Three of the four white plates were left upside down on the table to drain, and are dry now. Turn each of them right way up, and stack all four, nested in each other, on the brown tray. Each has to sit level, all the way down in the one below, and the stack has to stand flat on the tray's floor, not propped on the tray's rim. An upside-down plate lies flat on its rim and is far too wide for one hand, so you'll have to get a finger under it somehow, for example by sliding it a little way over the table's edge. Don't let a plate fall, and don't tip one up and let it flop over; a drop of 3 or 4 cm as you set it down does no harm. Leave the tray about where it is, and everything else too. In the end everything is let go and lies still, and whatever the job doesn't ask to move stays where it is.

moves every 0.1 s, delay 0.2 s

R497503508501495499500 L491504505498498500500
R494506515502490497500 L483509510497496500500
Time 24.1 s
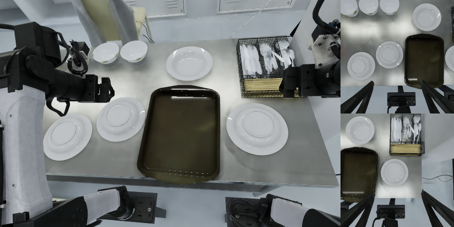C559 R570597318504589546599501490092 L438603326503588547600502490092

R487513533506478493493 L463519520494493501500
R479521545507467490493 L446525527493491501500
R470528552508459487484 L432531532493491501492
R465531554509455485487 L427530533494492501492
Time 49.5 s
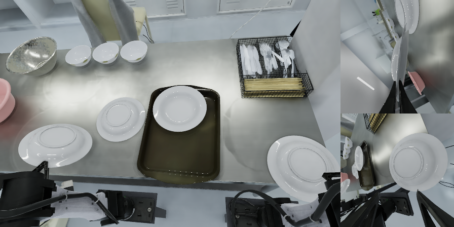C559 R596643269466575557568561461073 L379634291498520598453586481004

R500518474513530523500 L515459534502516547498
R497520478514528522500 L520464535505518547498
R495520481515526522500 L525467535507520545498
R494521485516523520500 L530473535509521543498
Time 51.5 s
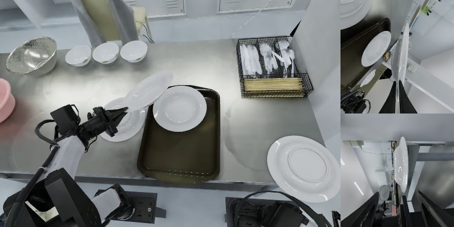C559 R597668251493510599497599490074 L451629336574526563487415550004

R497500501 L537511511521514522498
R498500501 L533511510520511519498
R498500501 L530513510519510517498
L521518508515507513498
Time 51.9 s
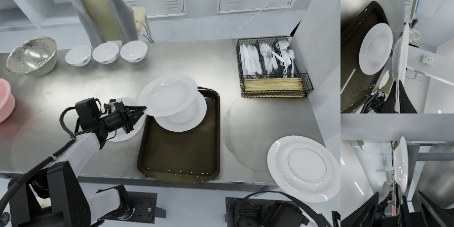C559 R597668251493509599497599490074 L466635337579530554513406532004

L513523506511504509498
L505526504508502506498
L503527503505501504498
L502520502504501503498
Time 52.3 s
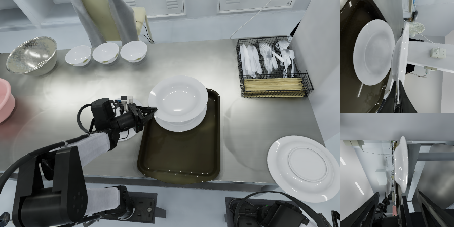C559 R597668251493509599497600491074 L473643338579532552525405519004

L503512501504502502498
L503502502505502502498
L503496502506502502498
L503494502506502502498
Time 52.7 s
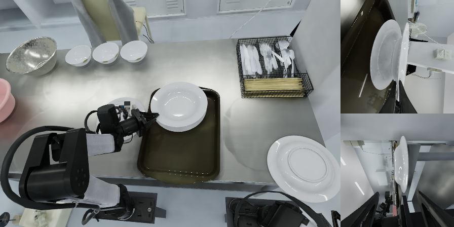C559 R597668251493509599496600491074 L473652338579533552526406520004

L503493502506502502498
L503493502506502502498
L503493503506502502498
L502494502505502502498
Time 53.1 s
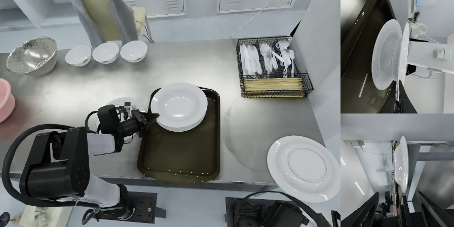C559 R597668251493509599496600491074 L473652338579533552526406520004

L501495502504501501498
L500495502503501501498
L500496501
L500497501
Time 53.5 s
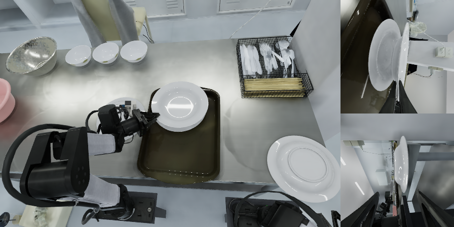C559 R597668251493509599496600491074 L474652338579532552528405516004

L500496501
L500496501
L500496502
L500496502
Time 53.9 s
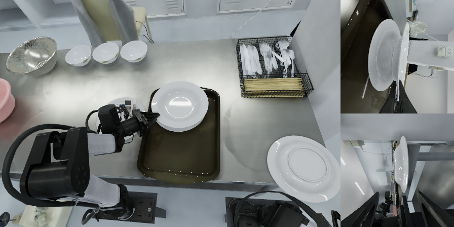C559 R597668251493509599496600491074 L474652338579532552529405515004

L500496502
L500496502
L500497502
L500497502
L500498502
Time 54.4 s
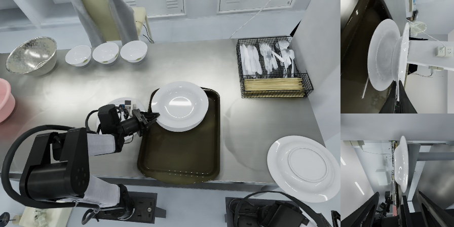C559 R597668251493509599496600491074 L474652338579532552529405515004

L500498501
hold
hold
hold
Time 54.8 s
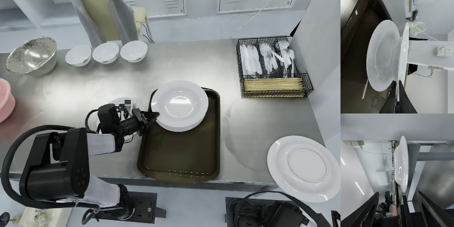C559 R597668251493509599496600491074 L474651338579532552529405515004

R500502501501500500500 L500503501
R500504503502500500500 L500506502
R501509508504500501488 L500514505
R502512511506500500488 L500523505
R503512515506500499469 L500528503496500499498
R505511517505502498474 L500527501496500499498
R506507519502503497482 L500521499496500499498
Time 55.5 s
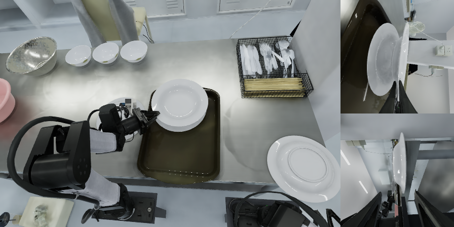C559 R596670253491503600493600496057 L473653340579530553529405511004

R505504520501503498493 L500518497495500499498
R504500520501503499500 L500512497496500499514
R505499518501503499500 L500510498497499500513
R505499512500503499500 L500510498497499500509
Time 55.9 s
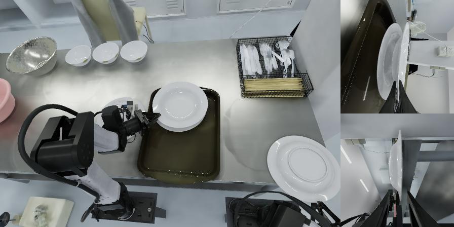C559 R596673258490501600495600498032 L473657341579531553529405512004

R506500508500503499500 L499511498496499500500
R505500504500503499468 L497511496496499500500
R505500503500503498468 L496511495496499500500
R504499502500502499490 L488510490496499500500
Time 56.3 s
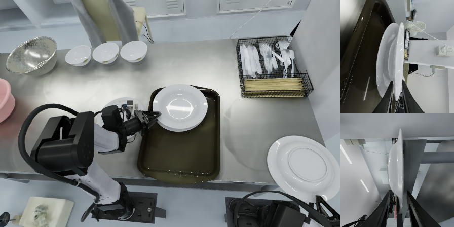C559 R596673263491501600494600499021 L474657341580530552528405511016

R504501501499502498493 L482510485496499501500
R504501501499502499494 L472506480499499501511
R504501501499502499494 L469500477503500502511
R505501501 L470493477504500502511
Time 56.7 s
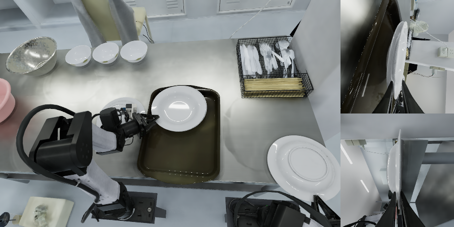C559 R596673263492500600495600499007 L471659339580532550528405517016

R505501501 L474487478506501503506
R504501500 L481474488510503506500
R504501499 L486467494513505508500
R504501499 L493464507516511517500
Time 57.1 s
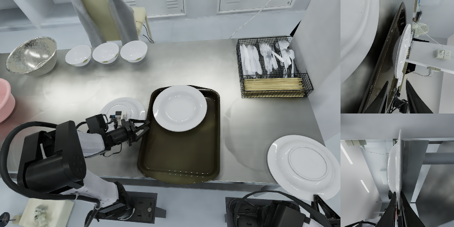C559 R596673263492500600494600500007 L462658332580534550525406524032

R504501499 L498466516518514525500
R504501499 L496480528520519536508
R504500499 L494496533518521544508
R503500499 L486513537515524548510
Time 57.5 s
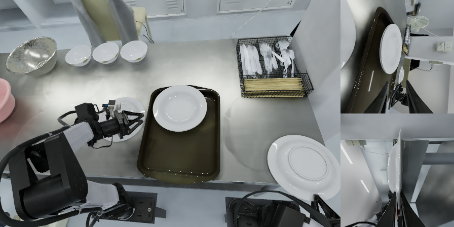C559 R596673263492500600494600500007 L460644333581537544537408510034

R503500500 L480527537512525550506
R503500500 L474532535510527551508
R502500500 L471531533509529552506
L467528532507531551509
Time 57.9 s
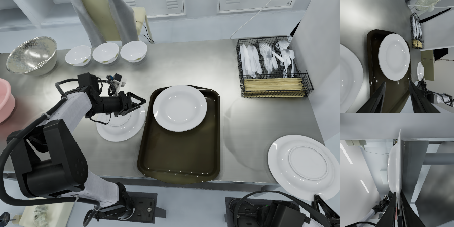C559 R596672264492500600495600500007 L459642344571562534569430481046

L464526531506532550506
L462524529504533548509
L462522527502532547506
L467520520500527539500
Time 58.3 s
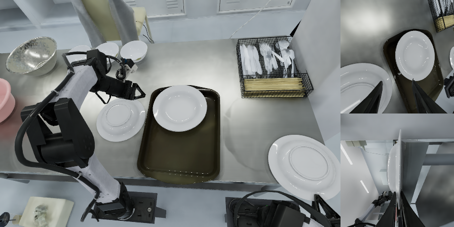C559 R596672264493500600495600500007 L453647355547585524581469450058

L471519513498521532500
L477518504496512522500
L482517499495506514500
L487516496494503509500
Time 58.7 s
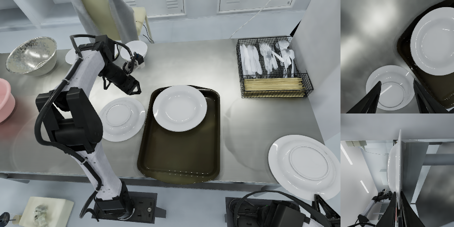C559 R596672264493500600495600500007 L446649363524595521571497430062

L490516496495501507500
L491516496495500506500
L492516495495500505500
L494515496495500504500
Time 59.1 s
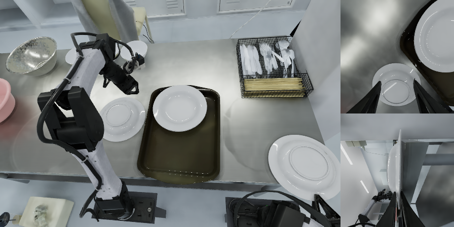C559 R596672264493500600495600500007 L443649364517596520567504426062

L496511496496500502500
L498506496
L499502497
L500501497
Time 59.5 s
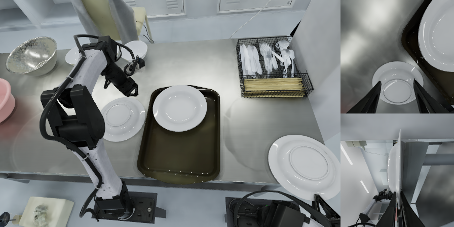C559 R596672264493500600494600500007 L441652363514598517567504426062

L501501498
L500501498
L500501498
hold
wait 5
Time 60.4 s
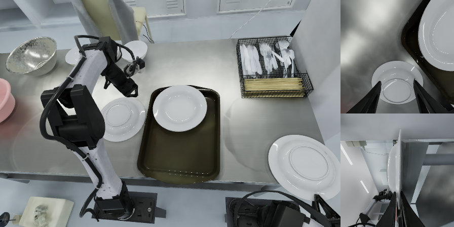C559 R596672264493500600494600500007 L441653362513598516567503425062

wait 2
R499493500 L501508502499500501500
R499487501 L502516503499499502500
R497472503 L501535505497499503500
R494460505500501500494 L502551506495499505500
R488449508499503500494 L501555502494498505500
